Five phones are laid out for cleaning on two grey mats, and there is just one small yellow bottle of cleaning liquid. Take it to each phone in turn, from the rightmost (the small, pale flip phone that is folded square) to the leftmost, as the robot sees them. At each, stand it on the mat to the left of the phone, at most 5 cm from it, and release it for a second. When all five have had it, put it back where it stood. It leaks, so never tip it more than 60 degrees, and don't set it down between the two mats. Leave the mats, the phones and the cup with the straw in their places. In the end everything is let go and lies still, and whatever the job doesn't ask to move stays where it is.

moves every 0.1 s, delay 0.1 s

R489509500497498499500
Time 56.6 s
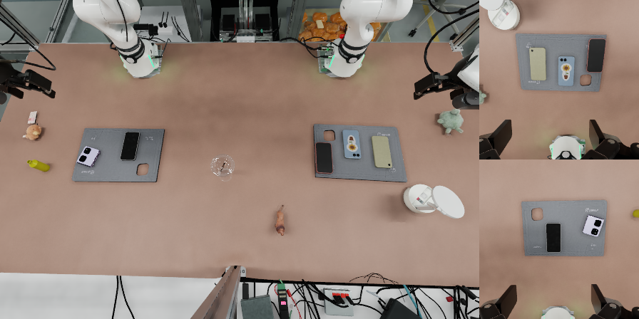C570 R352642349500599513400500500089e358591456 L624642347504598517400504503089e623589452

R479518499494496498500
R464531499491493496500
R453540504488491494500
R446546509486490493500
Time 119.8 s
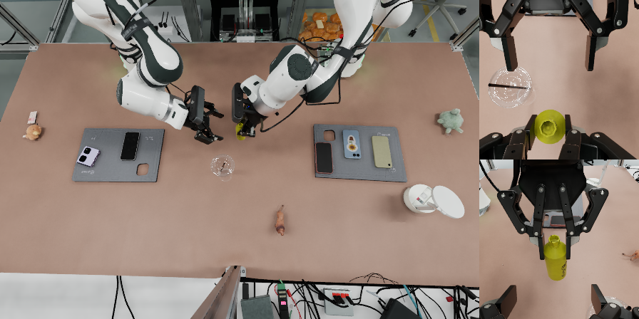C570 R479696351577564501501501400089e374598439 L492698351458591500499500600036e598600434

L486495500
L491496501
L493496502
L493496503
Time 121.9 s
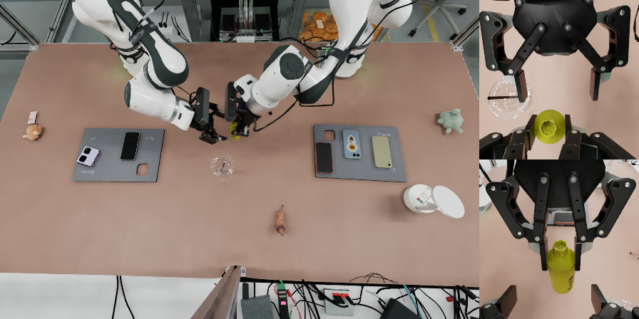C570 R482701354576565503502502400089e375600437 L488697351458591500499500600035e597601432

R519509490
R518508489498502498500
R517507489498502498500
R517508490
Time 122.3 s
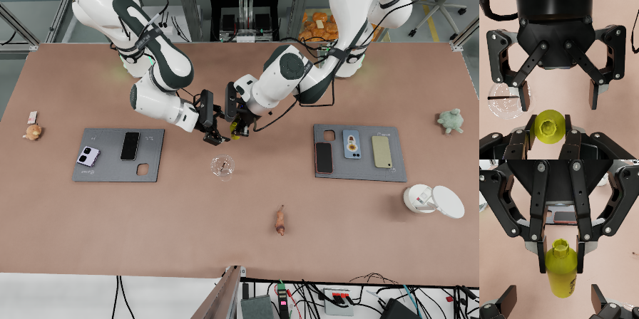C570 R485705354576565502502501400089e376602434 L488697351458591500499500600035e597601432

R517508491
R516506491
R514504490
R512502490
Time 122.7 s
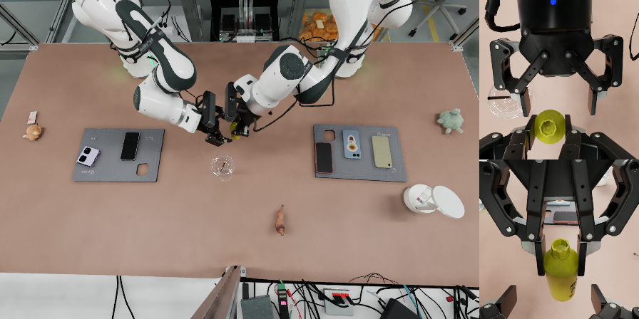C570 R486706354576565502502501400089e377603433 L488697351458591500499500600035e597601432

R511501490
R510501490
R510501491499502499460
R509502492499502499460
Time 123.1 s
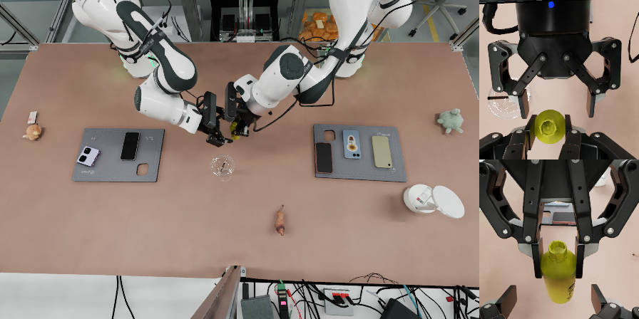C570 R487706353576565502502501400088e377603432 L488697351458591500499500600035e597601432

R507502495500501500460
R504502497500501500460
R501500498500500500460
R498499499500500500460
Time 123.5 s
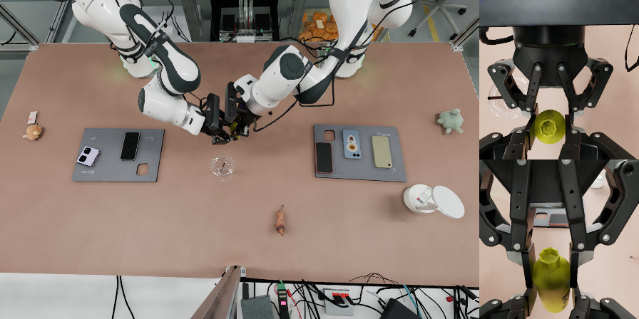C570 R489707351577564500500500400042e378604430 L488697351458591500499500600035e597601432

R497499500500500500463
R497499500500500500464
R497499500500500500464
R497499500
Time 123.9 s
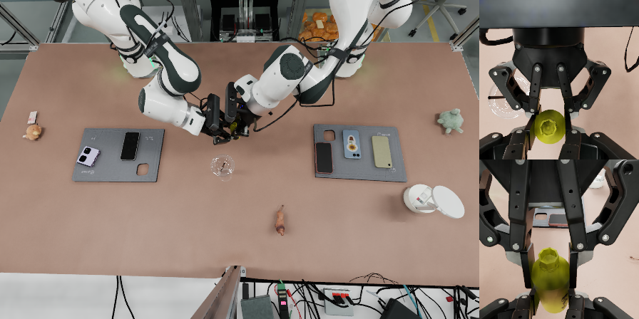C570 R490707351577564500500500400036e378605430 L488697351458591500499500600035e597601432

R497499500
R497499500
R497499500
R497499500
R497499500
R497499500
R497499500
R497499500
R498500501
R498500501
R498500501 L501502501
R498500501 L501502501500501500536
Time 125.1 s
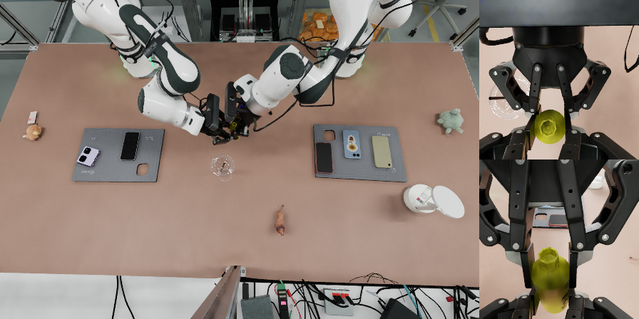C570 R489707351577564500501500400036e378605430 L488696351458591500499500600035e597601432

R498500501 L501502501500501500536
R498500501 L501502501500501500536
R499500502 L501501500500501500529
R503500506 L502501499500500500517
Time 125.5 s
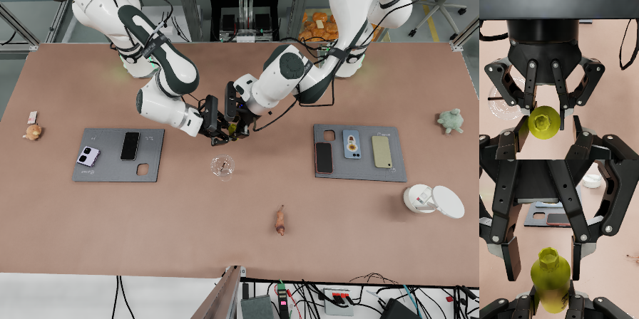C570 R488707349577564499500500400036e378604430 L488696352458591500499500600061e597601432

R505499508 L502501499500500500505
R505499507 L502501499
R505499506
R504499503
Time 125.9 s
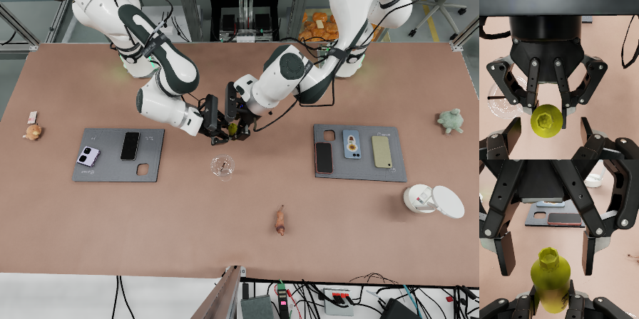C570 R488707351577564500500500400036e378604431 L488697351458591500499499600072e597601432

hold
hold
hold
hold
R485500498 L509491500499501500518
